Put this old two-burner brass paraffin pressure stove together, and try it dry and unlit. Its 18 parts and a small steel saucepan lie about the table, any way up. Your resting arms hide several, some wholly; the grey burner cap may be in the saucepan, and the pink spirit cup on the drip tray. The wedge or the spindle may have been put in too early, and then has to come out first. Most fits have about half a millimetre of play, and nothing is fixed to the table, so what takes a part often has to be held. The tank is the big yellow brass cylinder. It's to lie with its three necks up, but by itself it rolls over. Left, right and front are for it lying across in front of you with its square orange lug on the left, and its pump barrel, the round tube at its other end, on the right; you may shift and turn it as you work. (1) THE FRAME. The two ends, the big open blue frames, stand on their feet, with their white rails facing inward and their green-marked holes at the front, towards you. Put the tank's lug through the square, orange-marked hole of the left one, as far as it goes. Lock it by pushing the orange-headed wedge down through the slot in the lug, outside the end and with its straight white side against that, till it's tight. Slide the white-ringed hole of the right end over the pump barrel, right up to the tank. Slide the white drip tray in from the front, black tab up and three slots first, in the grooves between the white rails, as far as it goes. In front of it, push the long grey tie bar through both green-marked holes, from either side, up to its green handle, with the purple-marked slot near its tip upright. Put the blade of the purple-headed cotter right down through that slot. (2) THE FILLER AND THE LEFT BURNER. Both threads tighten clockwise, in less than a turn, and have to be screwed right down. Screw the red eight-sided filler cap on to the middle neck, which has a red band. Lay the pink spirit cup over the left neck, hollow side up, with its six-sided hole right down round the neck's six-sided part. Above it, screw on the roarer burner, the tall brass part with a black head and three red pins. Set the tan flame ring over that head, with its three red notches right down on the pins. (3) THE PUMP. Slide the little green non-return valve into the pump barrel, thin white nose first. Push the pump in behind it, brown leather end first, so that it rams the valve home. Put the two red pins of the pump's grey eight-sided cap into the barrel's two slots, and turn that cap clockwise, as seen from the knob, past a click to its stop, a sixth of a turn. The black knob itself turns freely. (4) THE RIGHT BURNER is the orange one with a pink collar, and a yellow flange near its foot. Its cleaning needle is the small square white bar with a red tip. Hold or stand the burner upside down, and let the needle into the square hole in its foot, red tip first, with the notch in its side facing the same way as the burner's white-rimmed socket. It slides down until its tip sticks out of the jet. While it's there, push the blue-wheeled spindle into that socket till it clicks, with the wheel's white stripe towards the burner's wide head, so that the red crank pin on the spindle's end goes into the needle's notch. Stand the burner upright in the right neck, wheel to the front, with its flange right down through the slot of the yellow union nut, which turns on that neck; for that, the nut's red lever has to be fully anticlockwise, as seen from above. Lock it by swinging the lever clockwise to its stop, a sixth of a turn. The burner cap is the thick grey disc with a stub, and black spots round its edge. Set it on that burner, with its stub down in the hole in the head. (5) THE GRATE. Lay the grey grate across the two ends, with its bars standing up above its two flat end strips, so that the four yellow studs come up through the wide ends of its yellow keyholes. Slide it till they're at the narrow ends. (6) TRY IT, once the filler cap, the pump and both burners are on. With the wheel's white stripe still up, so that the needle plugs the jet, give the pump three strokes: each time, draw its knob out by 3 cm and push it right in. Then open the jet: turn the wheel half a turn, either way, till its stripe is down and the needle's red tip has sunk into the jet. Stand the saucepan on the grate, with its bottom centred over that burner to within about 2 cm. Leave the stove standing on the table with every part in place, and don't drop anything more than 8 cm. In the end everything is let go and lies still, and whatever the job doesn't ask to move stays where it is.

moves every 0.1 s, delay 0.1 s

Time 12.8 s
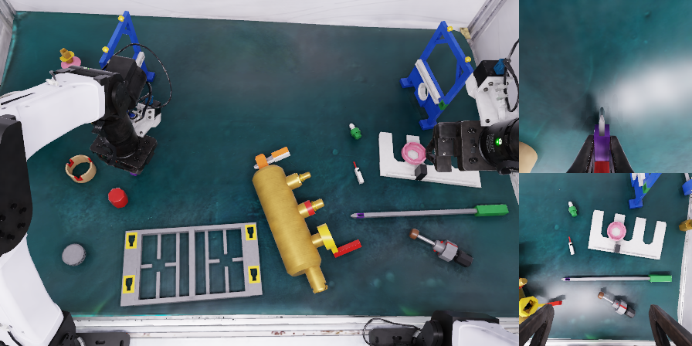C563 R588630326500591540600500501093 L448680340500600499593500464011

L492493505
L494493503
L496492503
L496492503
L496492503
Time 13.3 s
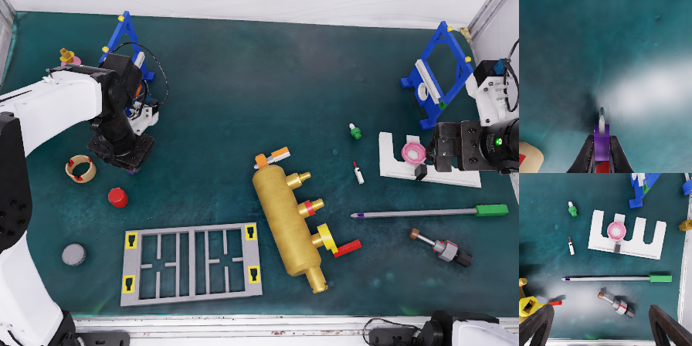C563 R588630326500591540600500501093 L447680341500600499593500464011

L496494503
L497496501
L498497500
L499498500
hold
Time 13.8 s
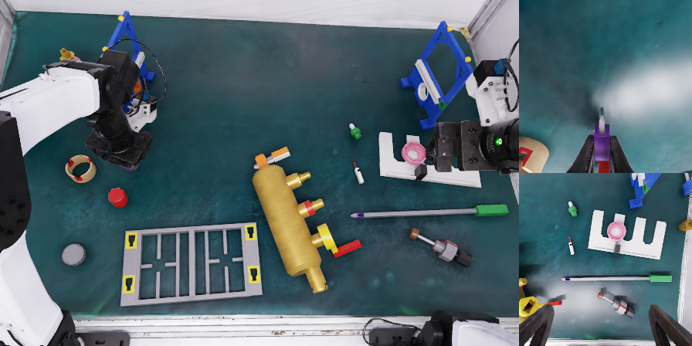C563 R588630326500591540600500501093 L447679341500600499593500464011

L500498501
L500498501
L500498501
L500498501
L500498501
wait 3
L500502501
L500505501
L500508500501501499490
L500511500
L500513498
L499514498
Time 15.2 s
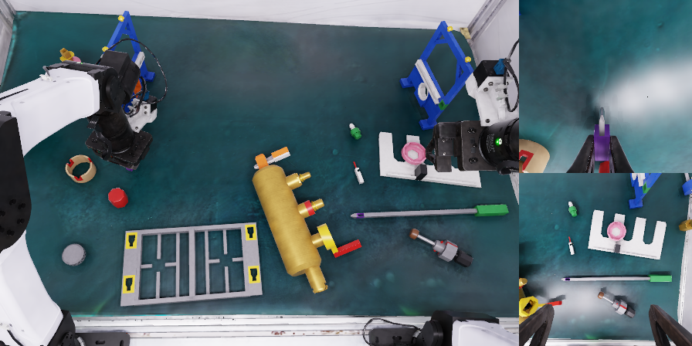C563 R588630326500591540600500501093 L447680342500600500593500464011

L499512498
L499511497
L500510496
L500510495
L500510495
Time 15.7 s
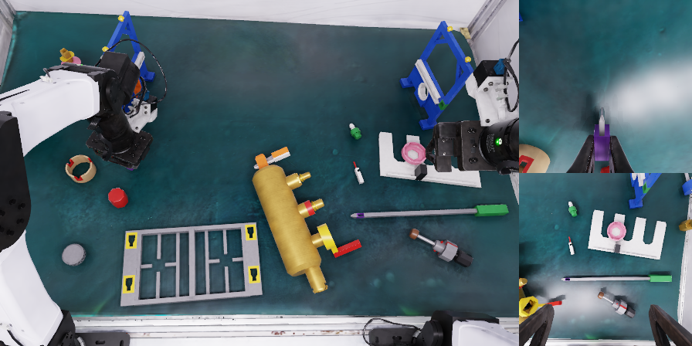C563 R588630326500591540600500501093 L447680342500600502593500464011

L499510495
L500509495
L500508497
L500506498
L500503499
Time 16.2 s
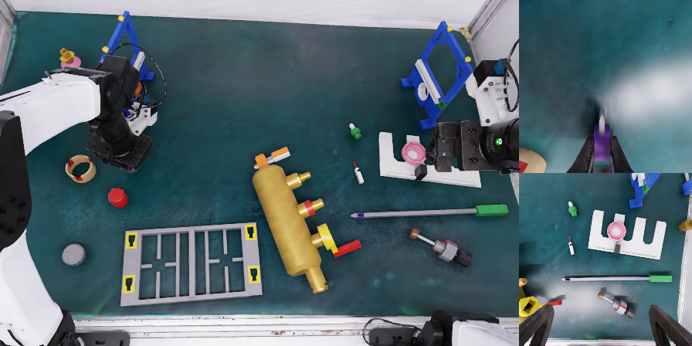C563 R588630326500591540600500501093 L446682341500600500593500464011

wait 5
L500499500
L500498500
L500498500500500500525
L500498500500500500525
L500498500500500500520
hold
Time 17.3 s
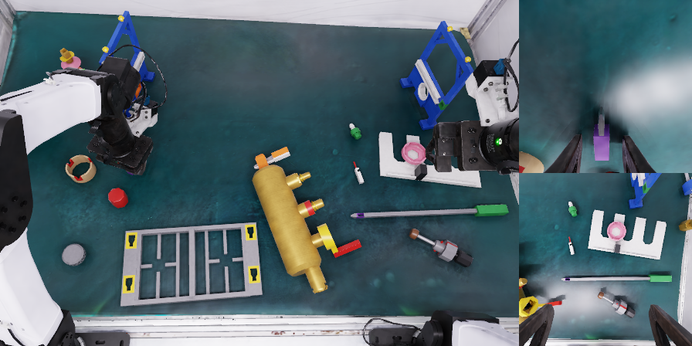C563 R588630326500591540600500501093 L446683341500600500593500464035

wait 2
L500493500
L500487500
L500475501
L500463503
L500467503
